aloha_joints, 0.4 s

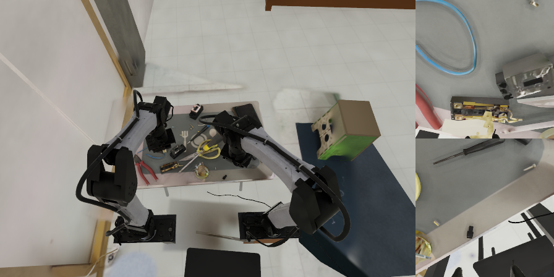R joints 33 84 67 -72 5 64, 216 -107 129, 6 -6 -100, -51 -86 2, 33. L joints -12 99 73 -68 1 -31, 287 169 89, -5 0 -100, 33 -94 -2, 13. Camera -91 -8 883, 47 0 -88, -3 -100 -2
[-0.202, 1.731, 1.280, -1.182, 0.013, -0.541, 0.14, 0.574, 1.463, 1.168, -1.264, 0.094, 1.113, 0.35]

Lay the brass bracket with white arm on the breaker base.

[-0.316, 1.594, 1.122, -1.123, 0.010, -0.508, 0.07, 0.630, 1.539, 1.083, -1.132, 0.017, 1.315, 0.35]
